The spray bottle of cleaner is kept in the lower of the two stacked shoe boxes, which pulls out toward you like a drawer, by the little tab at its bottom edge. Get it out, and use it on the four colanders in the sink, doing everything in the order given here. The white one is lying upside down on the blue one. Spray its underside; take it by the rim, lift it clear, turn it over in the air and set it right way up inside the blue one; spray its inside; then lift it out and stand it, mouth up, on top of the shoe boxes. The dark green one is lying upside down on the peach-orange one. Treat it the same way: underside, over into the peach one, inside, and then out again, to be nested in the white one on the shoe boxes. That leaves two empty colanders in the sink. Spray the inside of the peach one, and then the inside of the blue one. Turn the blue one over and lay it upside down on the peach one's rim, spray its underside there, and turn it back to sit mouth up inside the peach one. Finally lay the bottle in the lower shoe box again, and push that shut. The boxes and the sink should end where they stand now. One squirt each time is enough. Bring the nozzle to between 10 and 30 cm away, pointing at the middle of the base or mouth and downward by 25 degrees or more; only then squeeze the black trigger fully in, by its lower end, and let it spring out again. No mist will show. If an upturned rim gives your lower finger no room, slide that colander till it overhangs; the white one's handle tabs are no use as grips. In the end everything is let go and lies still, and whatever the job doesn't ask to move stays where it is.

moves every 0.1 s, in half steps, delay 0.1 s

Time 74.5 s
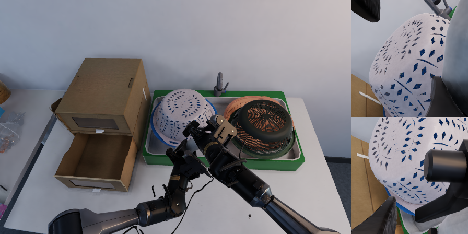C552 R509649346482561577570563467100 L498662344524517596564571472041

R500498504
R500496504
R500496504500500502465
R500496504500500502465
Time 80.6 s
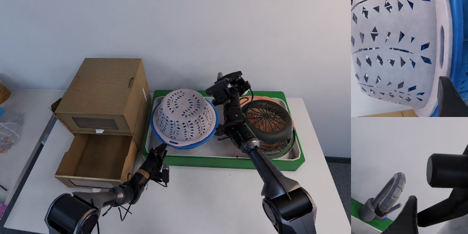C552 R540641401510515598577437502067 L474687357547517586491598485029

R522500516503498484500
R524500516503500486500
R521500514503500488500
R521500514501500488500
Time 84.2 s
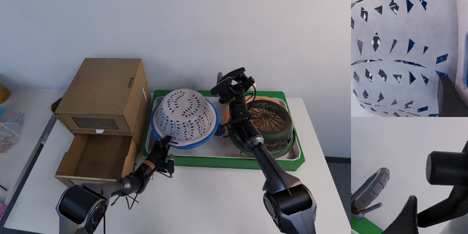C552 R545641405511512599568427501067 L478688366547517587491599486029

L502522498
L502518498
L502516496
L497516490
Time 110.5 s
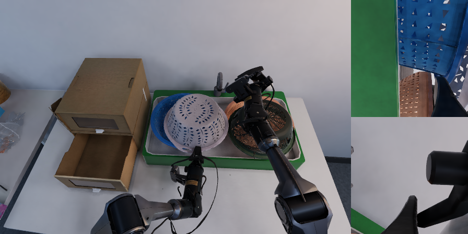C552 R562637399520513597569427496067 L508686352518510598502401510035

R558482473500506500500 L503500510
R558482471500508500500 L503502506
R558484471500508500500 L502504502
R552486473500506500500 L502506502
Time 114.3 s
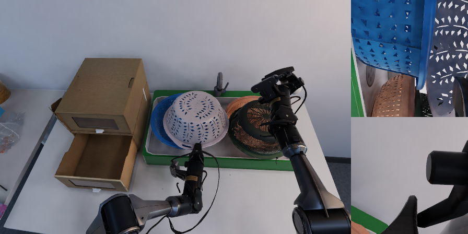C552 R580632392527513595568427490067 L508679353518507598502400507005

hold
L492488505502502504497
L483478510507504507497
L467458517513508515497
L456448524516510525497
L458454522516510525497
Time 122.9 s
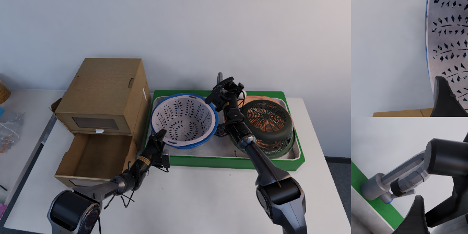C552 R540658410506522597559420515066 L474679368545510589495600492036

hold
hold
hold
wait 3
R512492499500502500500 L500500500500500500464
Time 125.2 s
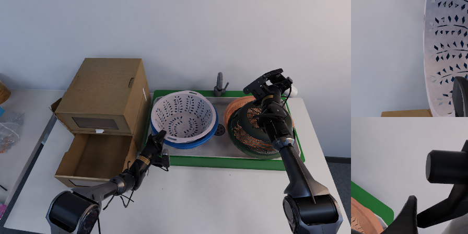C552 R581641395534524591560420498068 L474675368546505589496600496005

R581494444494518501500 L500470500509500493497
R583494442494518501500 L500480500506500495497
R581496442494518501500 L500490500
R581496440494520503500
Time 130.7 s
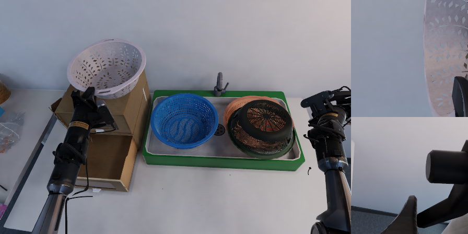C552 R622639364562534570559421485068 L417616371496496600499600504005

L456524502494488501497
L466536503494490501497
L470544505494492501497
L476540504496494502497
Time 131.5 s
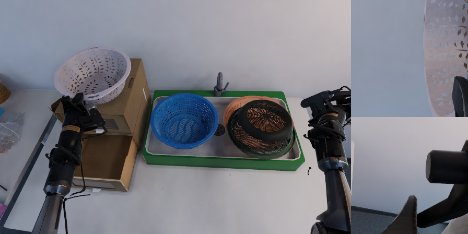C552 R622639364562534570559421485068 L409622371488499599499600501005

L499526506
L499526506
L499530506
L499532506
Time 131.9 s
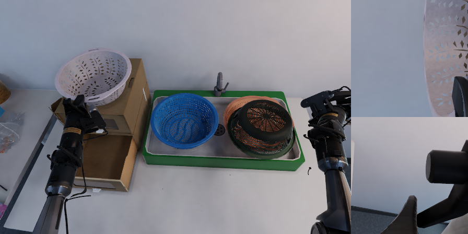C552 R622639364562534570559421485068 L409624370488498599499600502005

L499528508
L499522508
L499516506
L499516506
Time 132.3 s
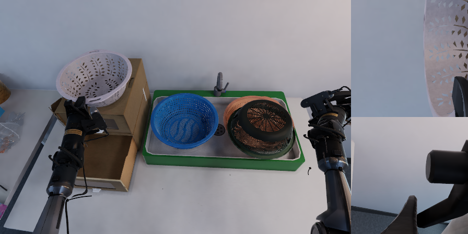C552 R622639364562534570559421485068 L409626371488498599499600502005

L499516506
L499516506
L498514504
L498510502
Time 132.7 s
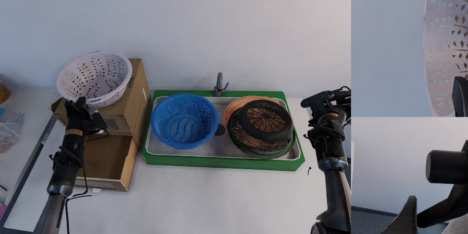C552 R622639364562534570559421485068 L409627371488499599499600501005

L498504502
L500504502
L500504502
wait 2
L500504500498500500519
L500504500498500500519
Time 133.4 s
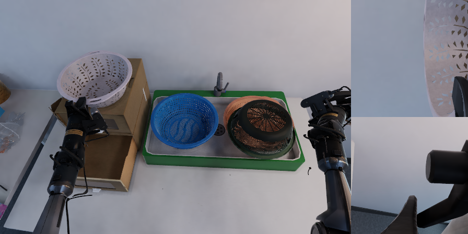C552 R622639364562534570559421485068 L409627371488499599499600501008

L500504500498500500513
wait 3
L501504486
L503504472
L507504443
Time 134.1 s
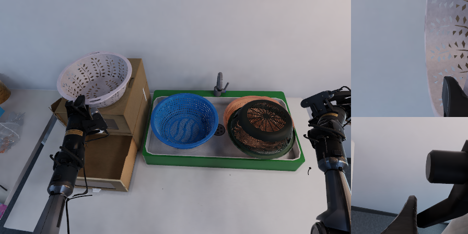C552 R622639364562534570559421485068 L409627370488499599498600501022

L511502421
L507502439
L530516455498506498513
L553530467496514496513
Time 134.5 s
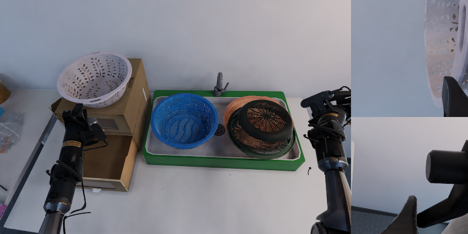C552 R622639364562534570559421485068 L412628360489499599498600501030

L566536470496518498507
L575534481498520498500
L579532491502522498500
L584530496502524498500
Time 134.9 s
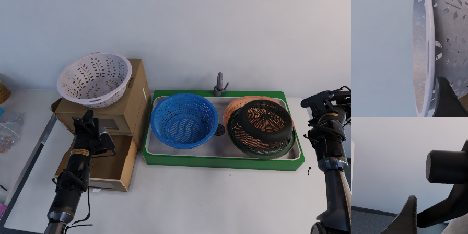C552 R622639364562534570559421485068 L422633358499501600497600499034

L560520497502518496500
L560524501500516498500
L569532506500518498500
L583540507500522498500
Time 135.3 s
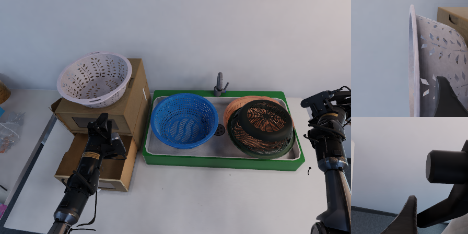C552 R622639364562534570559421486068 L433637358510500600498600500034

L561530505500516496500
L560530503500514498500
L569530504498516498500
L581536505498518498500
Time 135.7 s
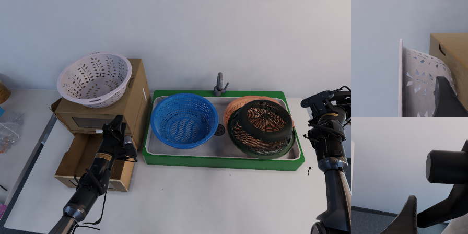C552 R622639364562534570559421486068 L444641359520500598498600500034

L558530503498514498500
L560530501500512498500
L568530500500514498500
L582536499498516500500
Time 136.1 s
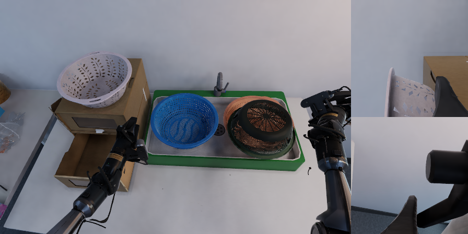C552 R622639364562534570559421486068 L455646359528501596498600500034

L558528499498512500500
L558528497498512498500
L566528498500514498500
L582532497500516498500
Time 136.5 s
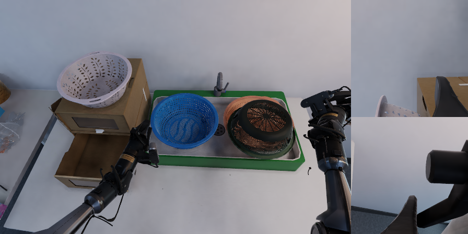C552 R622639364562534570559421486068 L466651359535502594497600499034

L560522497500510498500
L560518497500510498500
L568518496502510496500
L582524495502514496500
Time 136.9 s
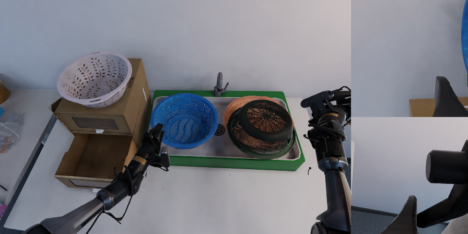C552 R622639364562534570559421486068 L478657359543503590497600497034

L560516495502510498500
L560516495502510498500
L568516494502510498500
L581522491502512498500
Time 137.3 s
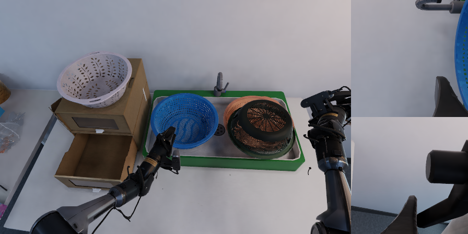C552 R622639364562534570559421486068 L487661358548504588497600498034

L560516493502508498500
L559516491502508496500
L565518490502510496500
L581524489502512496500
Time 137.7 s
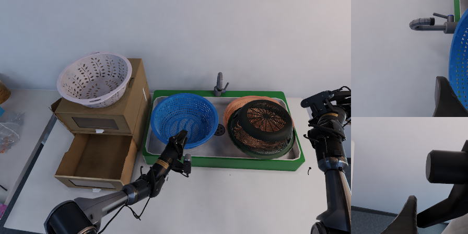C552 R622639364562534570559421486068 L498666357552503585497600498034

L559516491502510498500
L559518489502508496500
L565520486502508496500
L581524483502512496500
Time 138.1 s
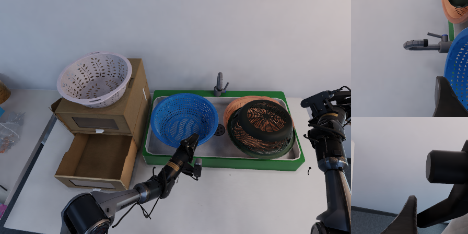C552 R622639364562534570559421486068 L508670356557503582497600498034

L559516487502508498500
L559516487502508496500
L567520484502508496500
L579526481502510496500
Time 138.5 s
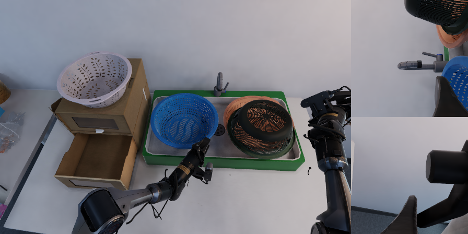C552 R622639364562534570559421486068 L519675354561503579497600499034

L559518485502508496500
L557518485502508496500
L563518482504508496500
L570522480504510496500
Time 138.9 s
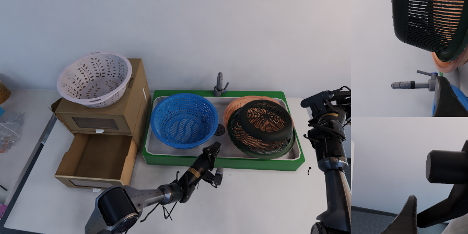C552 R622639364562534570559421486068 L529680352565502576498600499034

L557516481502508496500
L547512484502506496500
L541508486502504496500
L537506487502504496500
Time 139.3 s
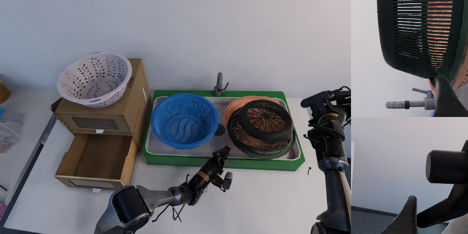C552 R622639364562534570559421486068 L537684349568501573498600500034

L531506487
L525502490502504498500
L521500490
L519498492
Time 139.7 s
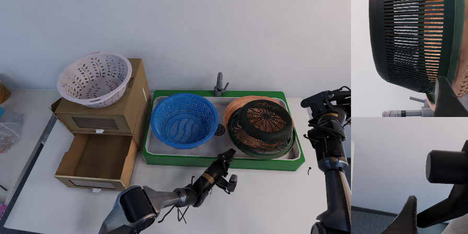C552 R622639364562534570559421486068 L541687348569501572498600500034

L521500490
L521500490502504498500
L519500490
L513496493
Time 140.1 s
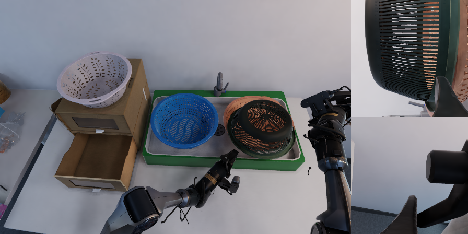C552 R622639364562534570559421486068 L543688348570501571498600500034

L509492491
L507492491
L505492493
L505492493
L505492493
L505492493
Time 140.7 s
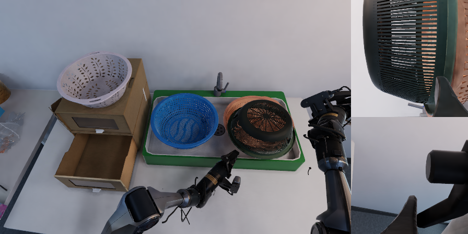C552 R622639364562534570559421486068 L544688347570501571498600501034

L504494496
L502494500
L500496500
hold
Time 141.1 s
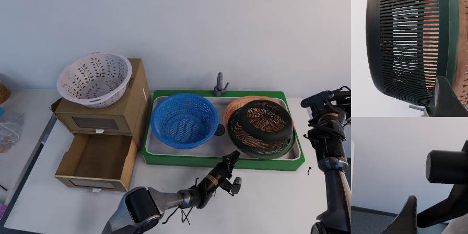C552 R622639364562534570559421486068 L545687347571500571499600501034

hold
hold
R500500500500500500479
R500500500500500500479
R502500500500500500486
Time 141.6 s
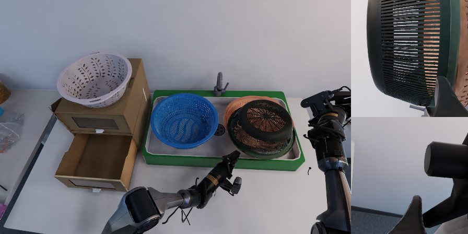C552 R622639364562534570559421486053 L545687347571500571499600501034

R502500500500500500493
R500500500500500500494
R500500500500500502494
R502500500500500502504
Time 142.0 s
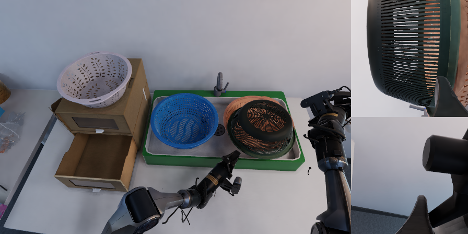C552 R622639364562534570559420486053 L545687347571500571499600501034

hold
hold
hold
hold
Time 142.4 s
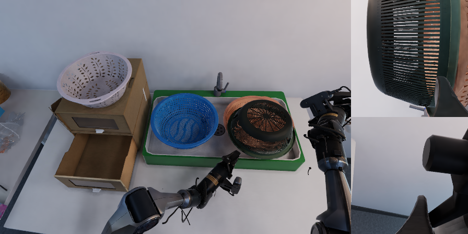C552 R622640364562535570559421487053 L545687347571500571499600501034

hold
hold
hold
hold
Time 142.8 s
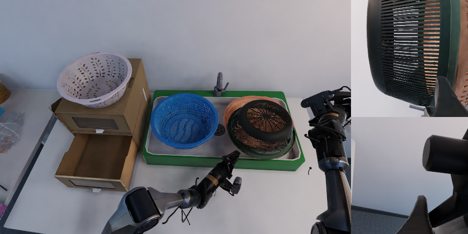C552 R622639364562534570560421486053 L545687347571500571499600501034

hold
R500502500500500500514 L509498511
R500502500500500500514 L520498522
R500502500500500500509 L531498533
L536510539
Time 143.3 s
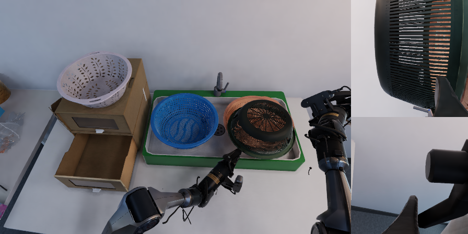C552 R622639364562534571560421486067 L547684349571497571502600502034

R513504491500506502500 L529520536
R528506481500510504500 L523522528499500506500
R551510463503518506500 L512522519499500506500
R566514452503524508500 L505520512499500506500
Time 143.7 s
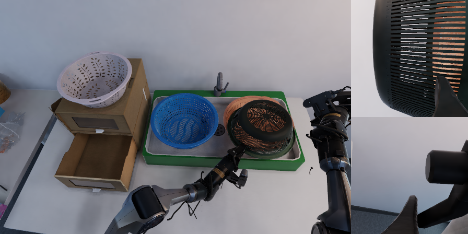C552 R626639362564534569560422483067 L551685353570497571503600502034

R569516446503526510500 L503518508499500506500
R571514443503526510500 L503516506499500506500
R569514444503526510500 L503516506499500506500
R556514451503522508500 L503518506499500506500
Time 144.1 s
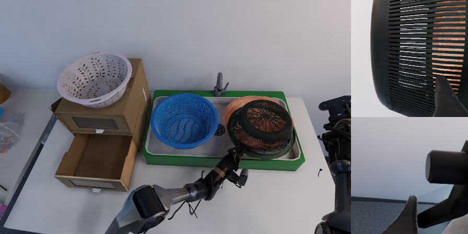C552 R638641355571535560560425473067 L552685353570497571502600502034

R541514460501518508500 L501514506498500504466
R531514467501514506500 L500510504498500504466
R520510478500510504500 L500496502500500502480
R511510485500508504500 L500484500500500500494
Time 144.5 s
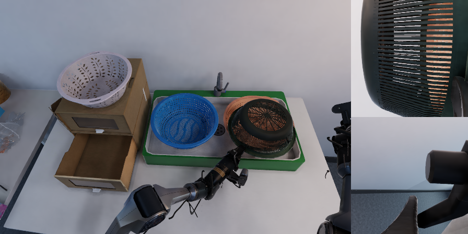C552 R644642350575537556560427467067 L552687354571499571500600501007

R503508490 L500476500500500500494
R501508492 L498472500500500500494
R501508492 L500468498
R501506492 L500464498
